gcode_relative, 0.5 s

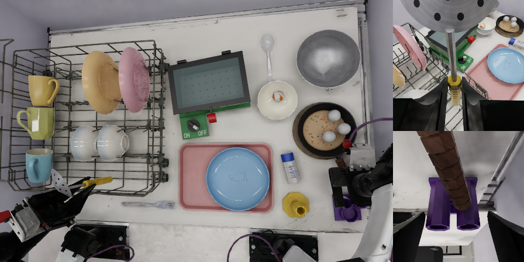R 154 -496 63, -17 -2 -99, 8 -100 1, 86. L 215 157 331, 70 -70 -13, -71 -71 -1, 16. Camera 288 -206 876, 8 19 -98, 0 -98 -19

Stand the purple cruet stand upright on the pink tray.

T1 G91 G1 X-0.7 Y0.7 Z0.9 A0.2 B0.3 C-0.1 S26.0
T2 G91 G1 X0.0 Y0.0 Z0.0 A0.0 B0.0 C0.0 S0.0
